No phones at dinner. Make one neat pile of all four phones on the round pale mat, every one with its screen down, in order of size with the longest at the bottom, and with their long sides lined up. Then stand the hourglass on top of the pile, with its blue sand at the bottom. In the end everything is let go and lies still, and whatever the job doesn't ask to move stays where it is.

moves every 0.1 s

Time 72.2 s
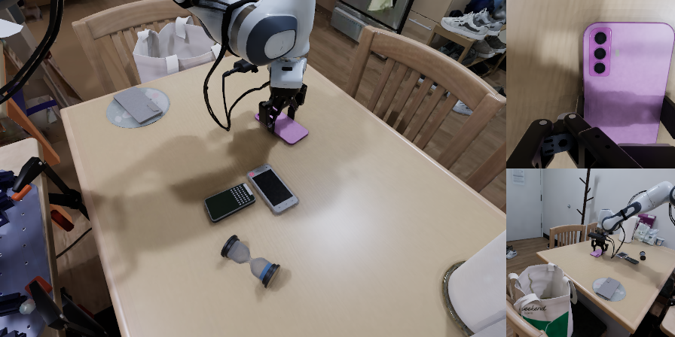C551 R519636392500600500577501564072e435513330

R486478503
R472475504
R464479504
R456482504
R452486504
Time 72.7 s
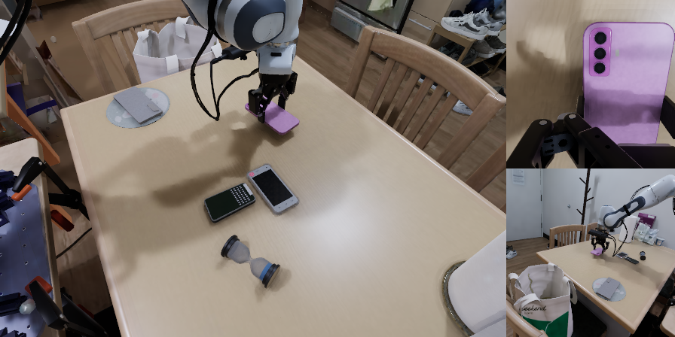C551 R511629395499600501575501566072e431505329

R451489504499502499490
R449490505
R449491505
R451491504
R451491503500502498490
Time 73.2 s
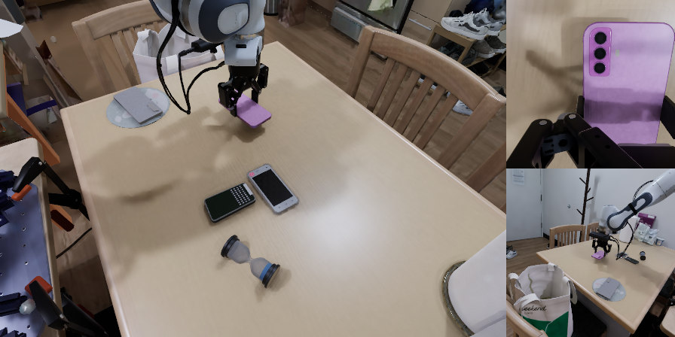C551 R495628398498600500575502566072e425497330

R452491503
R454491503
R454491504499502498490
R454492505499502498490
R455492505500502497490
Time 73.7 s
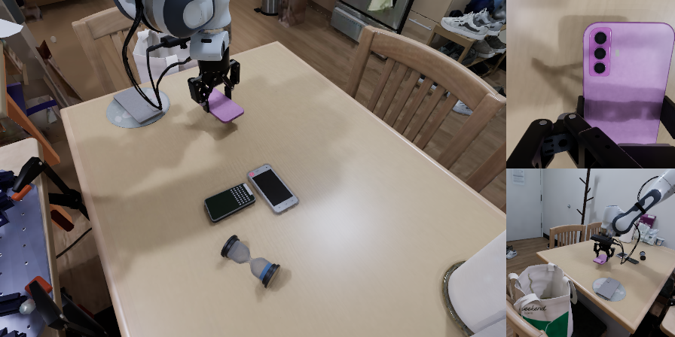C551 R475626402497600499574502567072e417489330

R455493506500502497490
R455493506500502497490
R457493506500502498490
R457493507501503498490
R456493507501503497490
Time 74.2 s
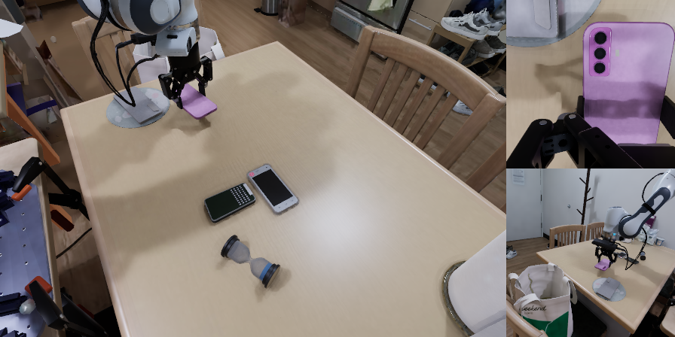C551 R457626405497600499573503568072e411484332

R458493507501503497490
R457494507501502497490
R456494508501502498490
R458494508501502498490
R458494509501503498490e475489505
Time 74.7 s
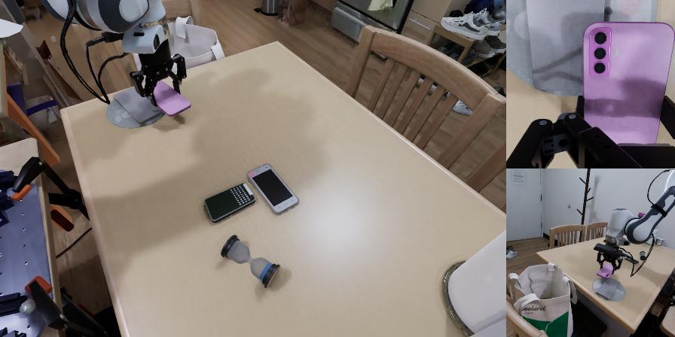C551 R441626408497600499573503569071e405481333

R459495510501503497490e475490505
R461495510501503497490
R473494507501503498490
R480495505502503498490
R486495505502503498490
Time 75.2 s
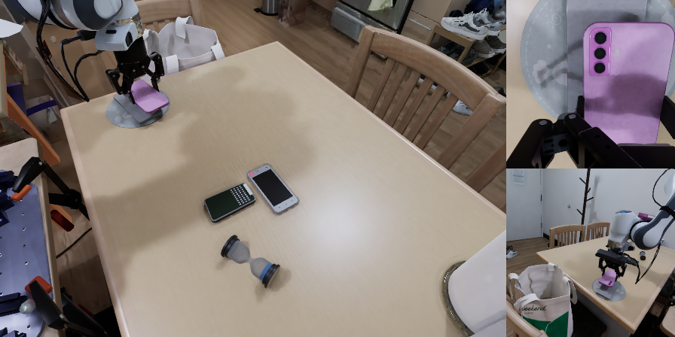C551 R425627411498600498572503569071e398479335

R487496505502504498490
R487496506502503498490
R488496506502503498490
R490495506502503498490
R492495506501503498490
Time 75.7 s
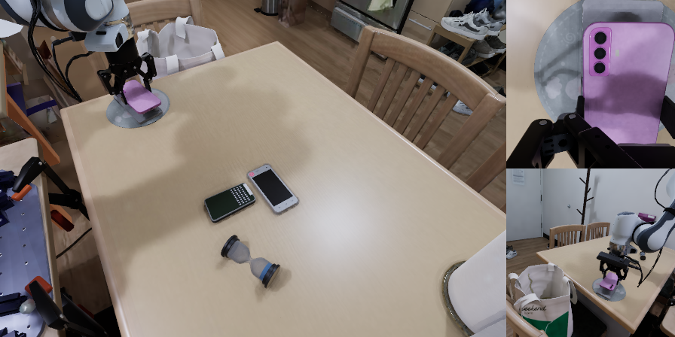C551 R420627411498600498572503569071e397478336

R493495506501503498490
R494495506502503498490
R495495505502503498490
R497495505502503498490
R499495504501503498490
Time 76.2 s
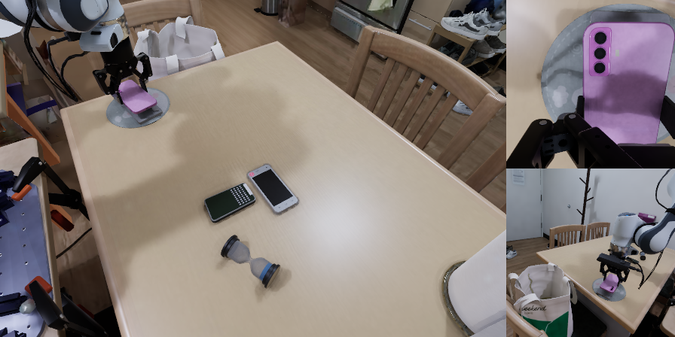C551 R417628412498600498572503569071e396478336

R501494504501503498490
R502494504501503498490
R502494504501503498490
R502494504501503498490
R502495504501502498490
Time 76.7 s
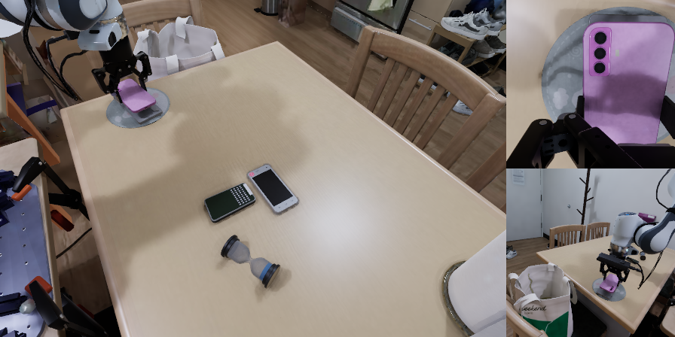C551 R416627412498600499573502568071e395478336

R503496502
R503498501
R502500500
hold
hold
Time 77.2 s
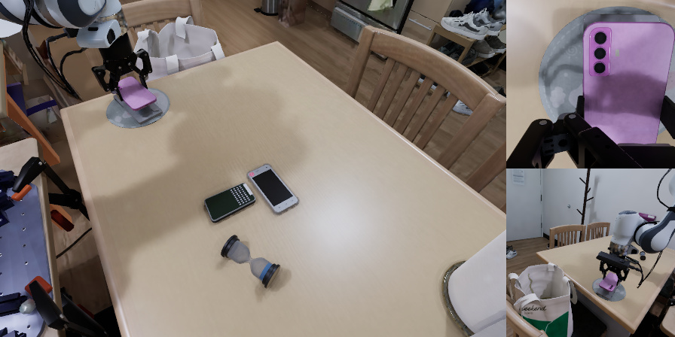C551 R417626413500600499574501567071e394478336

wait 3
R500506500
R500510500
R500514500
R499516501
R499515502
R500516503
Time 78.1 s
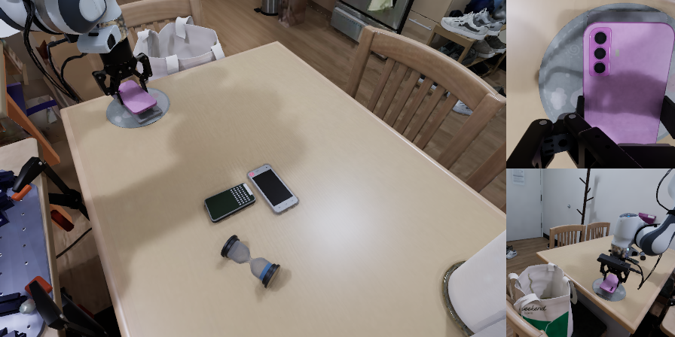C551 R417628412500600500574500568071e395478337

R500515503
R501516504
R501513504
R500511505
R501508505
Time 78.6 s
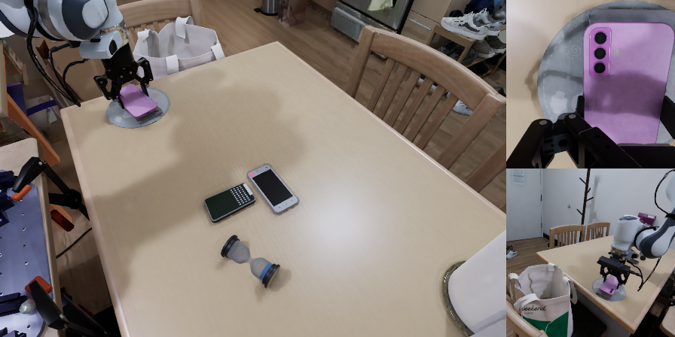C551 R417631412500600499574500568071e396480338

R501507505
R501506505
R501506505
R501506505
R501505505
R501503504
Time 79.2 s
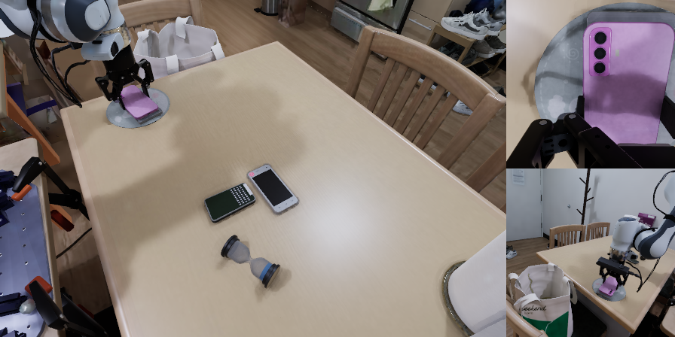C551 R417633412499600499574501567071e396481339

R501501503
hold
hold
hold
hold
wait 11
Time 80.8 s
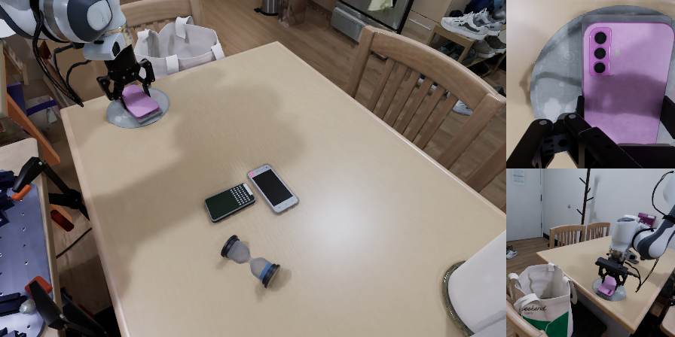C551 R417633413499600500574501567071e397481340

R500499498500500500516
R500499498500500500516
R500499498500500500516
R500499498500500500510
hold
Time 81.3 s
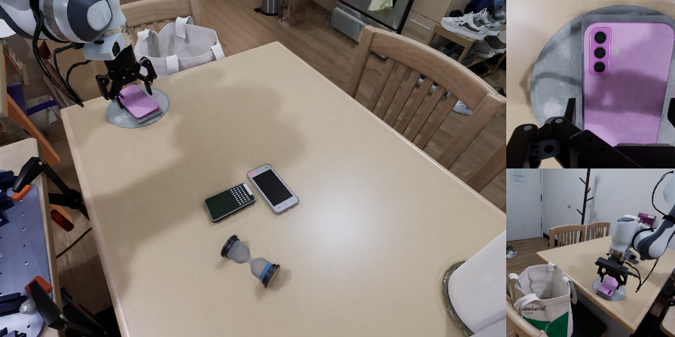C551 R417633413499600500574501567087e397481340

hold
hold
hold
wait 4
R500488500
R500477500
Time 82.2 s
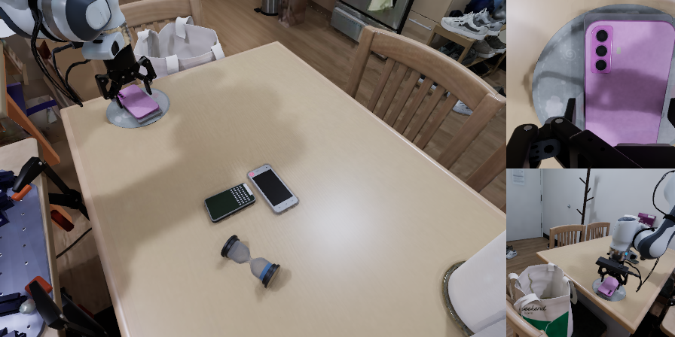C551 R417632413500600500574500567087e396481339

R512473492496502496500
R522473483492503493500
R523480482491504492500
R529487480491504492500
R531492479492503492500
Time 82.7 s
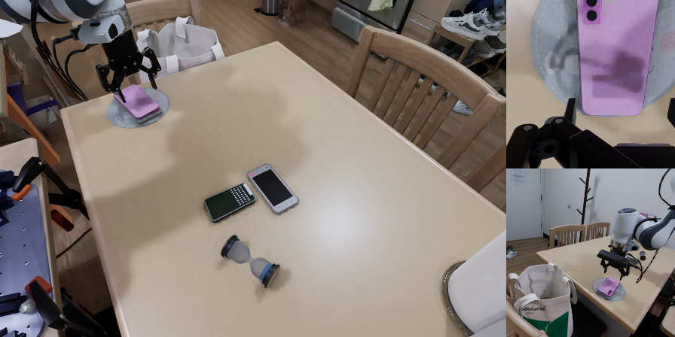C551 R426623406508599490576501565087e393476334

R534495479492503493500
R537497479492503493500
R539497479492503493500
R538497482493502494500
R538497482493502494500
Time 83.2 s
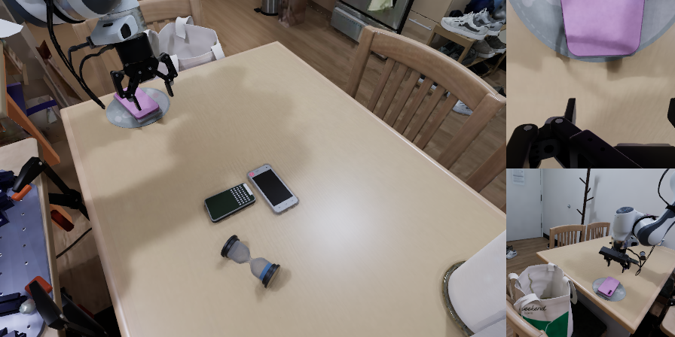C551 R440621395515597480578501562087e393475333

R539498482493502494500
R539499482494502494500
R539500482494502495500
R540501481494501495500
R540502482494501495500
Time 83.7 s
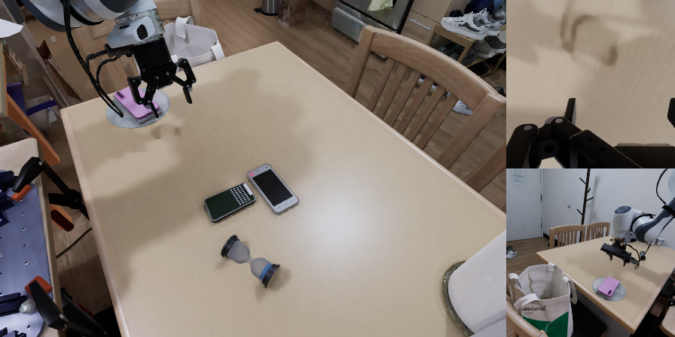C551 R454619384521593471580500560087e395475332

R541504482494501495500
R543506481493502495500
R542508482493502496500
R544510483493502496500
R545511483493501496500
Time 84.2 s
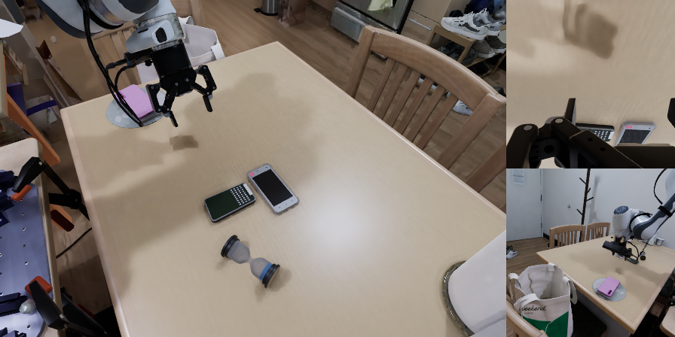C551 R468617374526589463582500557087e398476332

R544511483493501496500
R545512483493501495500
R545512482492501495500
R544512483492501495500
R545512483492501495500
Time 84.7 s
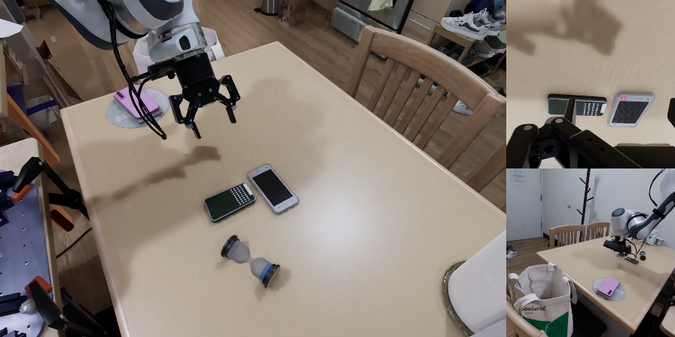C551 R481617364530585456583500555087e401479333

R545513483492501495500
R543513485492501495500
R534513491493501496500
R530514494493501496500
R526513496493501496500
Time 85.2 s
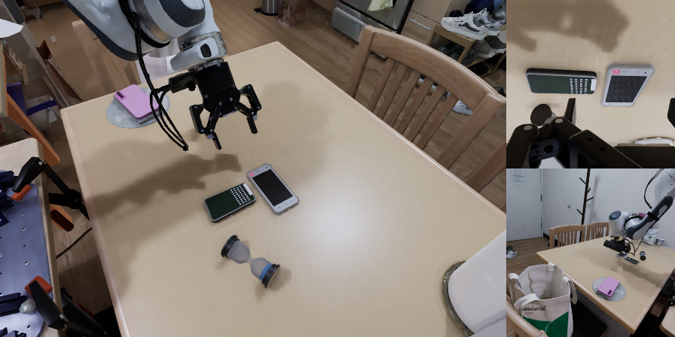C551 R494617356533578447585500553087e406484336

R525513497494500497500
R523513498494500497500
R520513499495500497500
R518512500495500497500
R516512501496500498500
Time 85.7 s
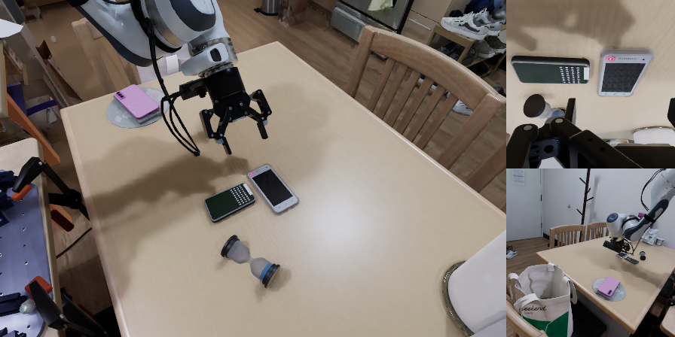C551 R499618352534574442586500551087e408487338

R515512502496499498500
R515512502496499498500
R514512502496499498500
R511512504497499499500
R509512506
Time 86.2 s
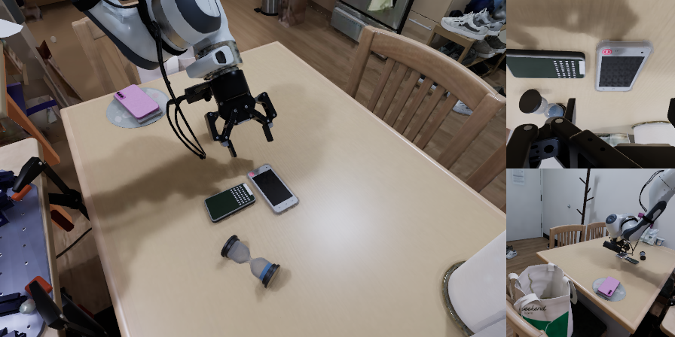C551 R501618351535572440586500550087e409488339

R508511507
R507511507
R506511506
R505511505
R503508504
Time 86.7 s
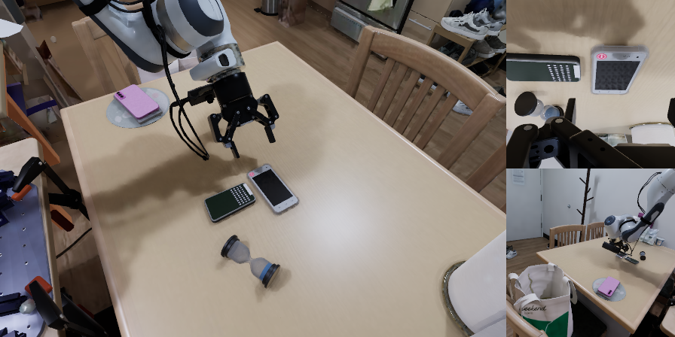C551 R503620351536571439586500551087e410490340

R502504504
R501501502
R500498501
R499497499
R499497499
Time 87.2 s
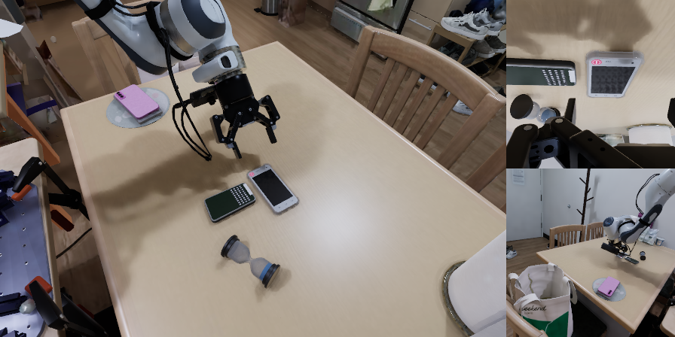C551 R504621352536571439586501551087e411492341

R498498499
R498498499
R498498499
R498498499
R498498499
R498498499
R498498499
R498498499
R498499499
R498500498
R498501498
R498501499
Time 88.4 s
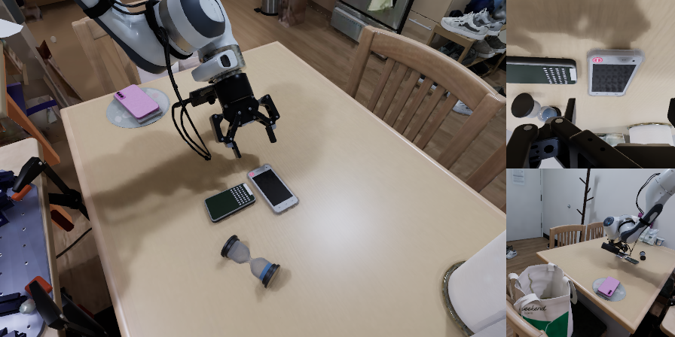C551 R503621352536571439586501551087e411492341

hold
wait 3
R501511498
R502520496
R503522496
R506527497
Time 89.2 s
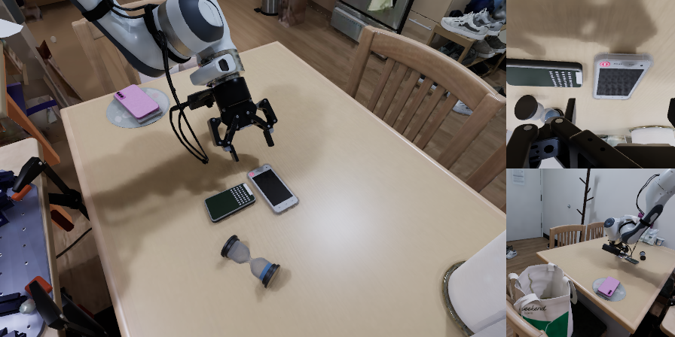C551 R502622351535571439586502552087e411492341

R508528497
R509527498
R510525498
R511522500
R512520501501501497500
